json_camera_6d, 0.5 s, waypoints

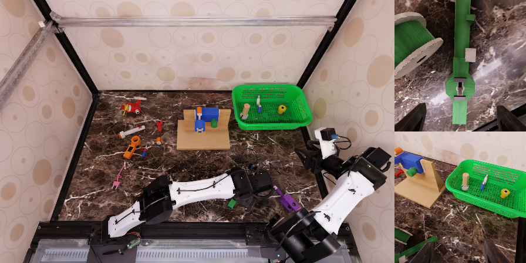R 379 56 731, -40 -44 80, 90 -36 25, 53. L 165 250 835, 15 36 92, 83 47 -32, 77. Camera 912, 0 -53 -85
{"right": {"position": [0.379, 0.056, 0.731], "rotation": [-0.179, -0.822, -0.541, 0.899, -0.360, 0.248], "gripper": 0.053}, "left": {"position": [0.165, 0.250, 0.835], "rotation": [0.544, -0.806, 0.233, 0.826, 0.466, -0.316], "gripper": 0.077}}

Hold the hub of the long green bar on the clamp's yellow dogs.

{"right": {"position": [0.379, 0.056, 0.731], "rotation": [-0.179, -0.822, -0.541, 0.899, -0.360, 0.249], "gripper": 0.054}, "left": {"position": [0.162, 0.251, 0.837], "rotation": [0.544, -0.806, 0.232, 0.828, 0.470, -0.306], "gripper": 0.076}}
